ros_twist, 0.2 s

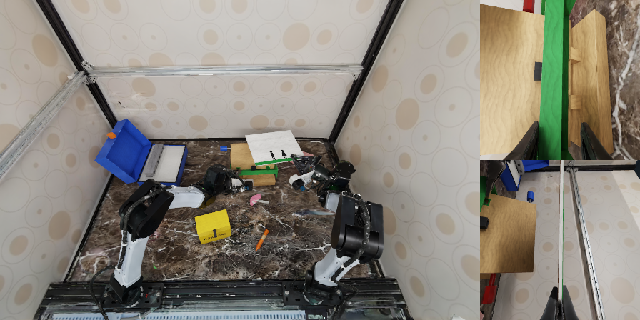R 414 -268 253, 64 77 5, 0 -7 100, 4. L 446 -59 91, 68 -58 -45, -56 -2 -83, 41. Camera -127 -55 897, 64 -1 -77, -1 -100 0

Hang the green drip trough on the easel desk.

right_twist: {linear: {x: 0.000, y: 0.000, z: 0.000}, angular: {x: 0.00, y: 0.00, z: 0.00}}
right_gripper: {position: 0.000}
left_twist: {linear: {x: -0.004, y: 0.045, z: 0.092}, angular: {x: -0.54, y: 0.43, z: 0.07}}
left_gripper: {position: 0.042}
